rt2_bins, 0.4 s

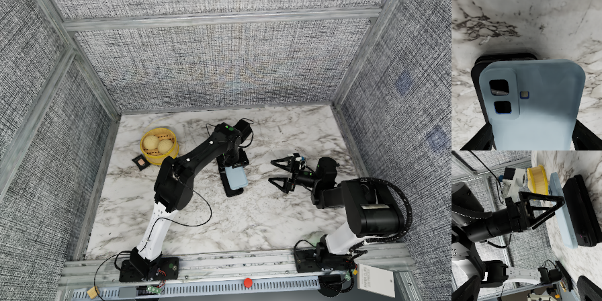R 290 -153 143, 35 93 -9, -25 0 -97, 94. L 357 -13 69, 3 -9 -100, 18 -98 9, 74. Camera -117 21 921, 55 -1 -83, -5 -100 -3

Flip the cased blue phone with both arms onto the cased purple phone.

0 128 128 128 128 128 128 0 128 128 128 128 128 128 93
